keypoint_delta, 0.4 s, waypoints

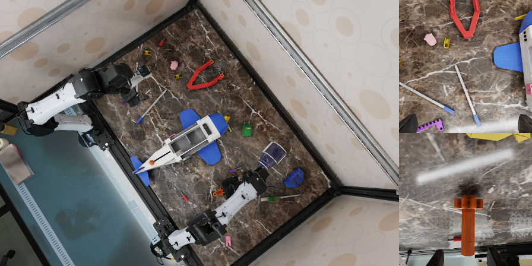R 108 1261 -62, -44 89 -13, 29 0 -96, 40. L -228 1055 342, 46 85 25, 47 0 -88, 92. Camera 1346, 0 99 15, 100 0 0

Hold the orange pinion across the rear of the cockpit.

R500503499497498492494497501 L500500500500500500500500500
